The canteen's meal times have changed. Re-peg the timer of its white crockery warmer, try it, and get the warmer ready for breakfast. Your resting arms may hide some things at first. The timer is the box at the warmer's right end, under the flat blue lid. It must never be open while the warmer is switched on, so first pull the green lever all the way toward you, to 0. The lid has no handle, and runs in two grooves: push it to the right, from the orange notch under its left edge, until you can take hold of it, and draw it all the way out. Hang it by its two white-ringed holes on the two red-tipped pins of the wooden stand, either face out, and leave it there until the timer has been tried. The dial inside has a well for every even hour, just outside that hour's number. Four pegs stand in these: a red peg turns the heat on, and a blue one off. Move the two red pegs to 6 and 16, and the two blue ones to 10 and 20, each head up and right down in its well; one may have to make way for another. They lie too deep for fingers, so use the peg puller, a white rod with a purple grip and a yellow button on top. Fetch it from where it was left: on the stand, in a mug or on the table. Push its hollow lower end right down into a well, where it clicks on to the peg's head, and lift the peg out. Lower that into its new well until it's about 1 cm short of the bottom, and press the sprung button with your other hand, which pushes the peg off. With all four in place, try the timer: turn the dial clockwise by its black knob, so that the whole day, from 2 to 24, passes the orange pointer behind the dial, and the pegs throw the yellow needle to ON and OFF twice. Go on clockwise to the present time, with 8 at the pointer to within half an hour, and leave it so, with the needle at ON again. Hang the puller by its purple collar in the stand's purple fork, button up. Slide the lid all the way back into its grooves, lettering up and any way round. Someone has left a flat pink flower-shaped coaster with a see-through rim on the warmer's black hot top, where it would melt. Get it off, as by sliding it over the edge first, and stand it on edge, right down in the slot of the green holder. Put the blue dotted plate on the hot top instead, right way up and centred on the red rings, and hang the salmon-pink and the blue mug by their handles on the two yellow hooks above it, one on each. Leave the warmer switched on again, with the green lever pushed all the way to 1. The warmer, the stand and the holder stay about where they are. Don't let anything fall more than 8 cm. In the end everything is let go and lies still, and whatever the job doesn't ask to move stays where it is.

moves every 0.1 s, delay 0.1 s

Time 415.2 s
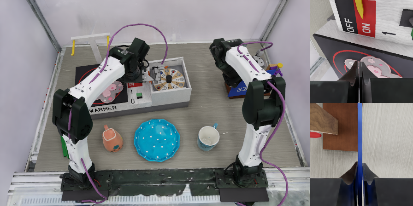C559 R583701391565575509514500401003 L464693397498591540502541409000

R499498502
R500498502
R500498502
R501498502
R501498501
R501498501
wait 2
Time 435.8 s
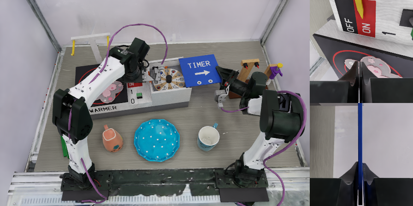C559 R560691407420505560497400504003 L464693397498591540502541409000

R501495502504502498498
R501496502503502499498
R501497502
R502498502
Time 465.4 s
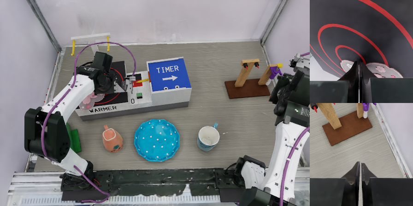C559 R606668361533552579593499462000 L436700391500589545501545411000

L499507495496500500500
L499507495496499501500
L499507495496499501500
L499506495497499501500
L499506496497499501500
L499506496497499501500
L499506496497499501500
L499505496
L499505496
L499505496
L499505496
L499505496
L499505496
L499505496
L494505494
L489505491
L486505489
L483506488
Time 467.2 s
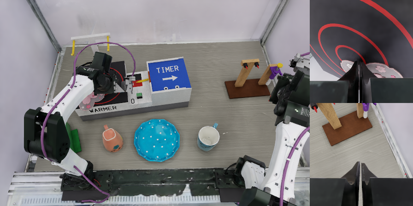C559 R606668361533552579593499463000 L436700391501589545501545411000

L483506487497499501500
L488505489497500501500
L489505489497500501500
L489505489496500501500
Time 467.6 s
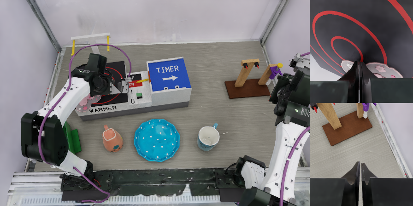C559 R606668361533552579593499463000 L433700390501589546502546411000

L488506489496500501500
L487506488496500501500
L490506489497500502500
L492506490497500502500
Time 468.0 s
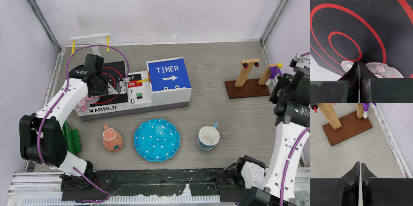C559 R606668361533552579593499463000 L431700389501589546502546411000

L494506491496500502500
L494506491496499502500
L494506491496499502500
L494506491496499502500
L494506491496499502500
L494506491496499502500
L494505491496499502500
L494506491496499502500
L494506491496499502500
L494505491496499502500
L494506491496499502500
L498497493496499502500
L502488496496499502500
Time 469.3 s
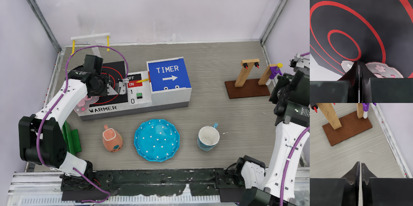C559 R606668361533552579593499463000 L430700389501589546502546411000

L507471498496499502500
L512455502
L497453511505500495500
L482454523515500488500
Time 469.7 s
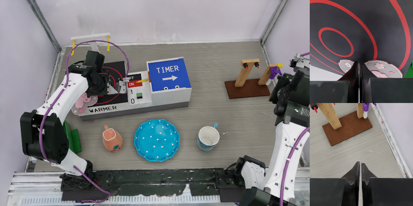C559 R606668361533552579593499463000 L431696386500594535502535406000

L478465524517501486500
L472464528522503484500
L478460532527507483500
L488460534528509486500
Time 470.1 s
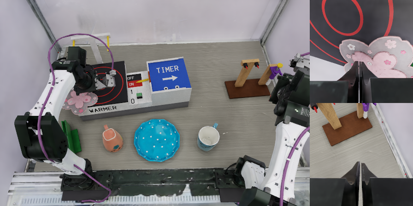C559 R606668361533552579593499463000 L420696386510593536515535407000

L481456537533510487500
L479454538537511488500
L486455535534511491500
L479451534537510493500
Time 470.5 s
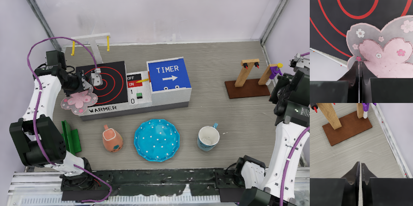C559 R606668361533552579593499463000 L410696388524585548524543413000

L480447533540512495500
L476448527544513496500
L469446522547512498500
L475445517549513503500
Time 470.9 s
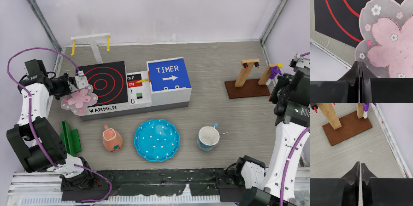C559 R606668361533552579593499463000 L401696389533570563529556422000

L480444514551515506500
L486446507551515511500
L489446502550515515500
L495449497548515518500
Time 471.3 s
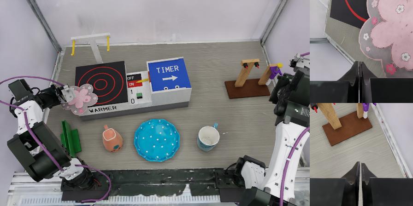C559 R606668361533552579593499463000 L395697385539548579531574440000

L498450494547514521500
L503454492544513523500
L506457490541512525500
L505454497534511524500
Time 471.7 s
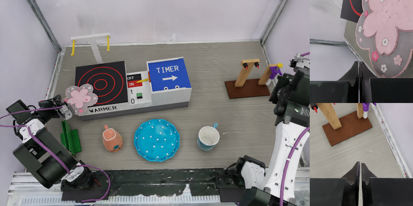C559 R606668361533552579593499463000 L395698378541528587526588460000

L505455498531510524500
L505458498527509523500
L507466495525508522500
L506467496522507520500
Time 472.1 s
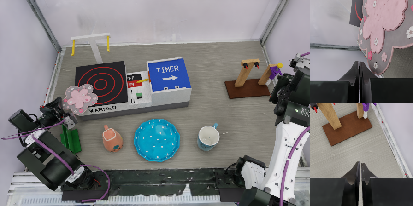C559 R606668361533552579593499463000 L397697375543518588518594472000

L504466498521506520500
L503466499520505519500
L503468499519505519500
L503469499518505518500
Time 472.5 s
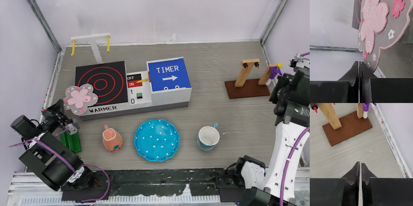C559 R606668361533552579593499463000 L398698373544513589514597479000

L502470499517505518500
L502470499516504517500
L501471501514504516500
L500470503513503515500
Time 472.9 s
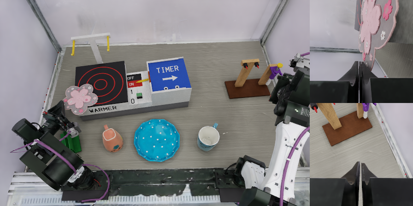C559 R606668361533552579593499463000 L399698371545510589511598483000

L499470504512503515500
L499470504512503515500
L499472504511503514500
L499473504511503513500
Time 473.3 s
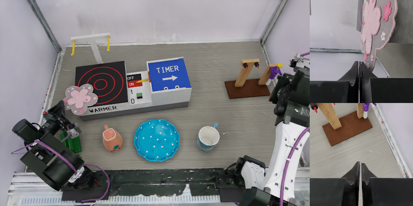C559 R606668361533552579593499463000 L400695371545509589507599487000

L498479504508502510500
L497484504506501508500
L497490503504500505500
L498495502
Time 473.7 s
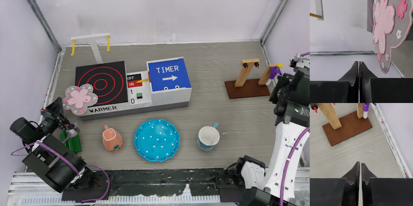C559 R606668361533552579593499463000 L399690372546506589498600494000

hold
L500503500
L500505500497500496500
L500506500497499496500
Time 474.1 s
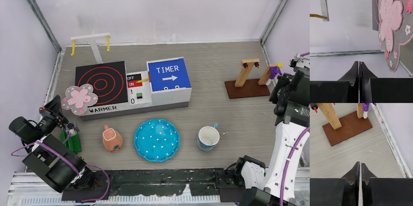C559 R606668361533552579593499463000 L399689372546505589495600496000

L500505500497499497500
L500505500498500497500
L500505500498500498500
L499504500
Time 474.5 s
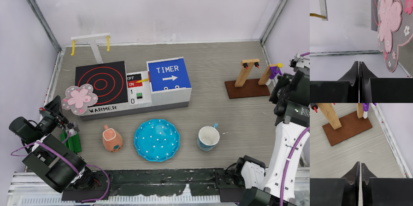C559 R606668361533552579593499463000 L399690372546506589497600495000

L500502500
hold
hold
L499498500
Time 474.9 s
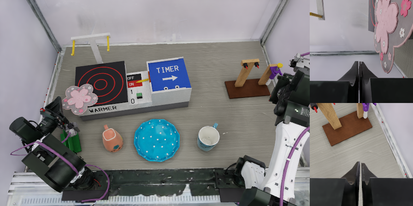C559 R606668361533552579593499463000 L399691372546506588499600493000

L499498500
L499498500
hold
hold
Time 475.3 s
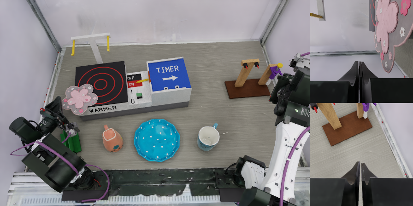C559 R606668361533552579593499463000 L399690372546506588498600494000

hold
hold
L489501499501497500528
L479502498501494501528
L477505498502493501524
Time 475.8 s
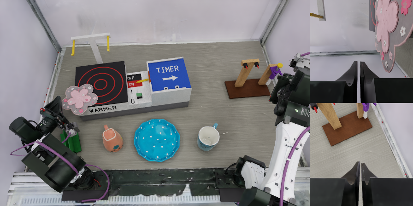C559 R606668361533552579593499463000 L397691372545506589498600494025

L480507499502494502500
L489508500502497502500
L495512499501498502500
L498514498
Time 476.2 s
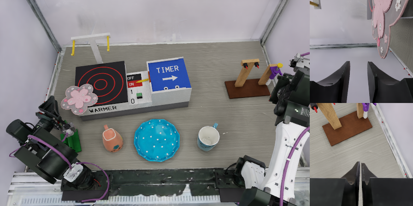C559 R606668361533552579593499463000 L392693372541506591497600495027

L500517498
L501518498
L501516498
L502511499
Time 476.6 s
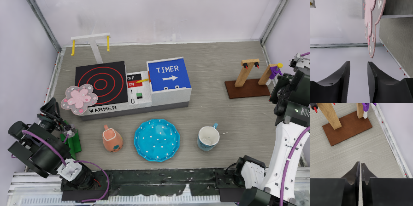C559 R606668361533552579593499463000 L392698372541506591498600494027

L504507500
L507505502
L508505503
L510505504
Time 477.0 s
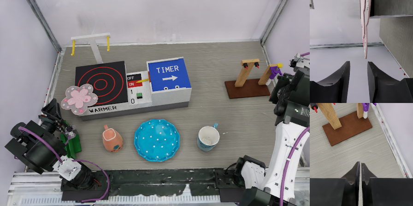C559 R606668361533552579593499463000 L393699373541506591496600496027

L510504505
L511504506499497499500
L511504506499497498500
L508504505499497498500
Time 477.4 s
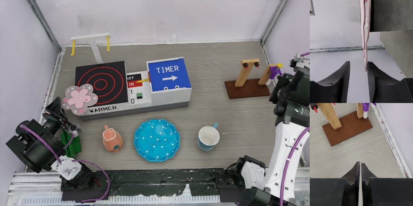C559 R606668361533552579593499463000 L397699375542506590495600496027

L506504504499496498500
L505503503500496499500
L507504503499496499500
L507504503499496498500
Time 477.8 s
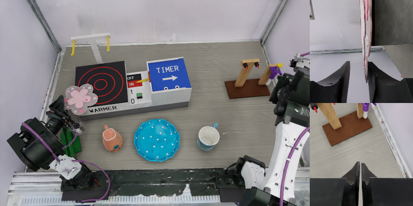C559 R606668361533552579593499463000 L399699377542506590495600496027

L505503503499496499500
L502502501500496499500
L500502500500496499500
L500503498500497498500
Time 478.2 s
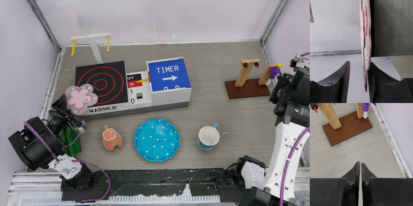C559 R606668361533552579593499463000 L401699378541506591495600496027

L500504498499497498500
L501504498499498498500
L501503498
L501502498
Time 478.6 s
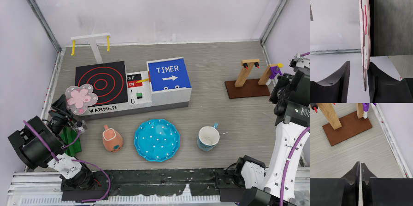C559 R606668361533552579593499463000 L401700378540506591496600495027

hold
hold
hold
hold
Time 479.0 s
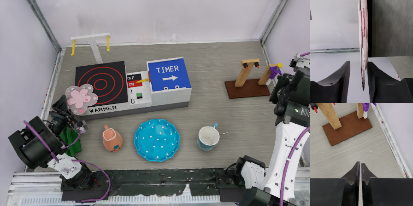C559 R606668361533552579593499463000 L401700377539506592497600495027

hold
hold
L500500500500500500472
L500500500500500500472
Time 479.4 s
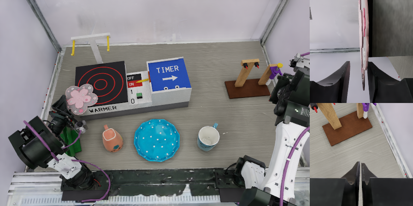C559 R606668361533552579593499463000 L401700377539506592497600495018

L500500500500500500482
hold
hold
hold
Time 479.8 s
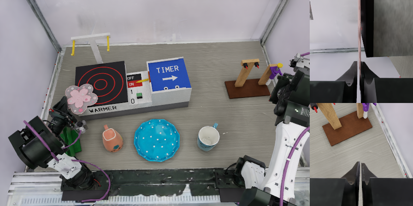C559 R606668361533552579593499463000 L401699377539505592496600496003

L500502500
L500502500
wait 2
L500499500
L500496500
L500494500
L500491500
L500487500
L499484500
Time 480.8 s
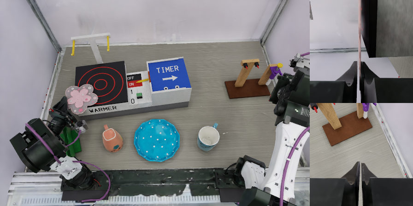C559 R606668361533552579593499463000 L401699377539506592498600494003

L497479500
L496476500
L494474499
L495473498
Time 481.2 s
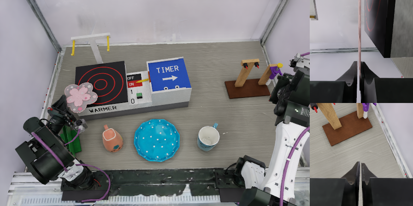C559 R606668361533552579593499463000 L402693376539506592497600495003

L495474497
L496473496
L498480497
L500486498
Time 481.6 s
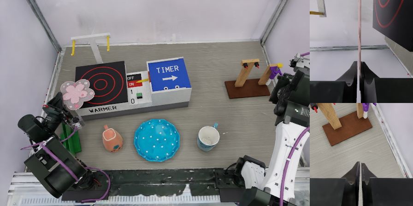C559 R606668361533552579593499463000 L400687375538506592498600494003

L500492499
L500492500501502502497
L500490500503502503497
L499488501504502504497
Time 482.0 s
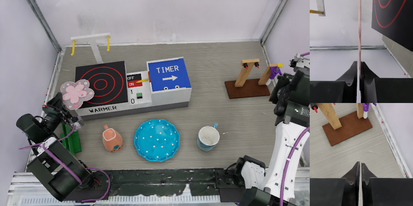C559 R606668361533552579593499463000 L400688375538508592501600492003

L499487501504502505497
L499488501504502504497
L500492500503501503497
L501498499
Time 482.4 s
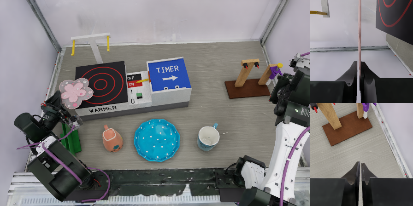C559 R606668361533552579593499463000 L400685376540506592498600495003

hold
hold
hold
L500502500
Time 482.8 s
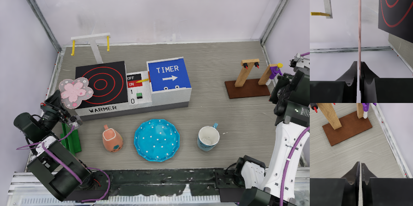C559 R606668361533552579593499463000 L400684376540505592496600496003

L500503499
L500503499
L500504499
L500504500
L500504500
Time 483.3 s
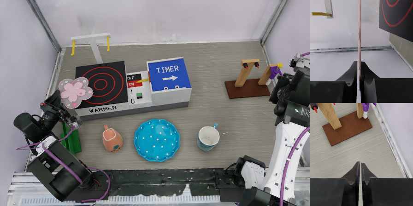C559 R606668361533552579593499463000 L400684375540505592496600496003

L500502500
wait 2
L499501493496496494497
L499500486493493489497
L498500480490489485497
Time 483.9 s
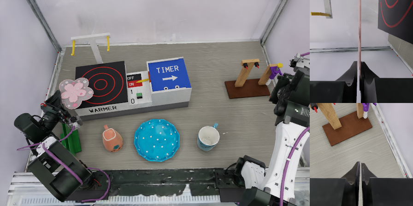C559 R606668361533552579593499463000 L400683374539505592498600495003

L496504479488487481497
L495513481485486477497
L493518482483485473497
L493518482483484472497
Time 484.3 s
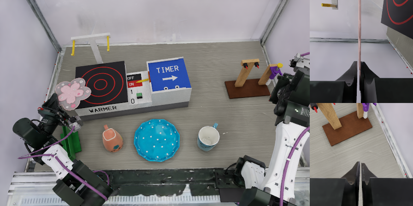C559 R606668361533552579593499463000 L401680367529506596510599491003

L491516482483483472497
L492511482485483473497
L492507482486482474497
L494507480487482474497
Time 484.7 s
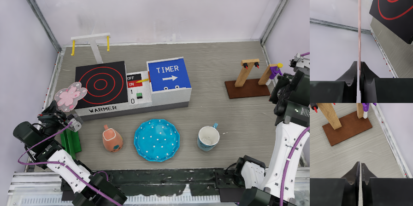C559 R606668361533552579593499463000 L399683362517513598534592482003

L496508479487482474497
L497508477488481474497
L499508476488481475497
L501508475489480475497
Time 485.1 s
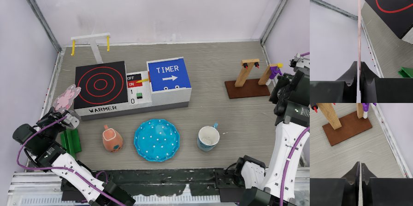C559 R606668361533552579593499463000 L399685356504520598556581481003

L502508474490480476497
L503509473490480476497
L504509471491479477497
L505509471491479477497
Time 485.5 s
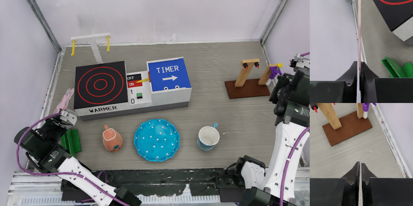C559 R606668361533552579593499463000 L399687349492529595574566487003

L508510470492479478497
L509510470493479478497
L510511469493478479497
L511511469494478480497
